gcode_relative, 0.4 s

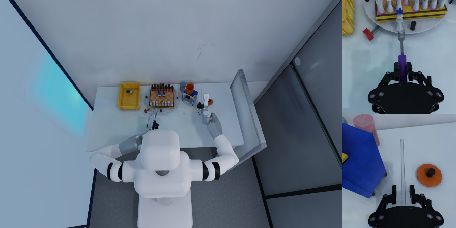R 617 -304 49, 82 -5 -58, -6 -100 0, 26. L 425 87 84, 80 -10 -59, -13 -99 -1, 16. Camera -175 -29 1339, 47 -1 -88, 0 -100 1

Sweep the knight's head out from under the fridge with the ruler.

T1 G91 G1 X0.0 Y0.0 Z0.0 A0.0 B0.0 C0.0 S26.2
T2 G91 G1 X28.4 Y-23.6 Z10.4 A0.0 B0.0 C-0.1 S0.4
